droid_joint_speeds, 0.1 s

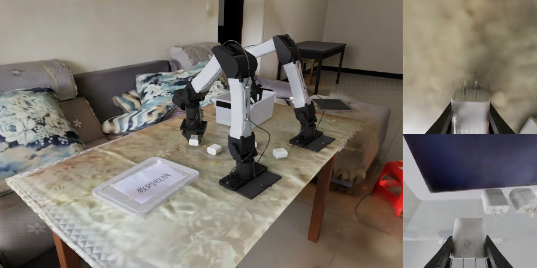R joints 1 114 91 -91 4 -6, 279 -237 101, -40 -9 -91, 14 -99 3, 41. L joints -5 95 51 -33 14 53, 311 165 25, 20 -26 -95, -86 -52 -4, 42. Camera -533 988 553, 64 -66 -39, -71 -70 0

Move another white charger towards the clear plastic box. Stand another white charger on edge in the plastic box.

[0.00, -0.01, 0.00, 0.00, 0.01, 0.01, 0.67, -0.01, -0.02, 0.00, -0.01, -0.03, -0.04, 0.66]
